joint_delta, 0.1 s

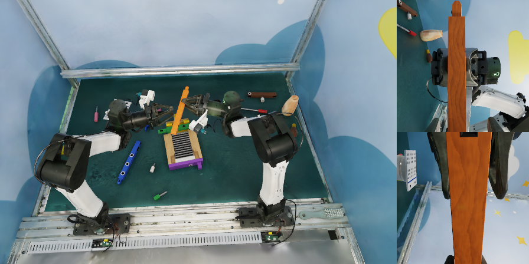R joints 20 110 55 64 -55 -92, 395 -16 234, 26 96 8, -17 -4 98, 18. L joints -18 97 45 53 57 -81, 349 40 235, 25 -97 0, -17 -4 99, 40. Camera -196 -40 946, 54 -3 -84, -5 -100 0

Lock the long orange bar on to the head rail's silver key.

R500502499502500500485 L490517507509489500501
